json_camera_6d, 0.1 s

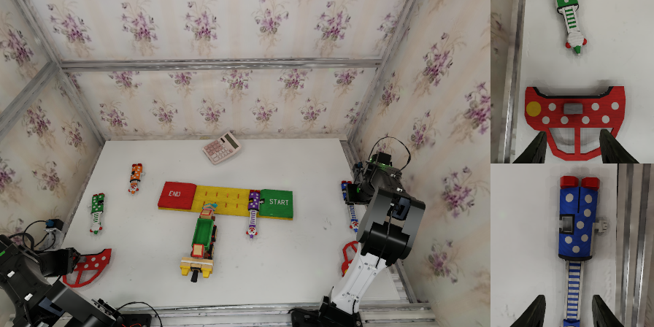R 401 139 966, 0 44 90, 100 4 -2, 47. L -525 280 775, -5 18 98, 100 -3 5, 52. Camera 878, 1 -65 -76
{"right": {"position": [0.401, 0.139, 0.966], "rotation": [0.047, -0.898, 0.437, 0.999, 0.043, -0.020], "gripper": 0.047}, "left": {"position": [-0.525, 0.280, 0.775], "rotation": [-0.040, -0.984, 0.176, 0.998, -0.031, 0.052], "gripper": 0.052}}

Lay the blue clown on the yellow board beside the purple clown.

{"right": {"position": [0.405, 0.143, 0.968], "rotation": [0.073, -0.900, 0.429, 0.997, 0.063, -0.037], "gripper": 0.046}, "left": {"position": [-0.525, 0.280, 0.775], "rotation": [-0.038, -0.983, 0.177, 0.998, -0.029, 0.052], "gripper": 0.052}}
